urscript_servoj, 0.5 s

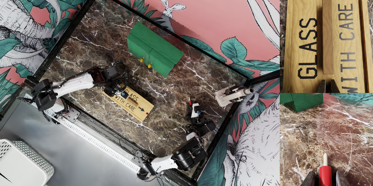R joints -23 124 48 35 -59 -35, 434 -333 12, 70 62 -35, 66 -75 0, 29. L joints -30 97 64 -41 27 60, 261 57 84, -5 -53 -85, -100 9 0, 8. Camera 203 -116 1229, 10 7 -99, 53 -85 0
servoj([-0.3954, 2.1556, 0.8454, 0.6165, -1.0316, -0.6117]) # right
rq_move(176) # right
servoj([-0.5262, 1.6926, 1.1146, -0.7145, 0.4764, 1.0482]) # left
rq_move(233) # left

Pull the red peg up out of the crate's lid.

servoj([-0.4312, 1.8333, 0.9116, 0.0861, -1.0601, -0.7663]) # right
rq_move(172) # right
servoj([-0.5638, 1.7071, 1.1255, -0.6900, 0.4621, 1.0004]) # left
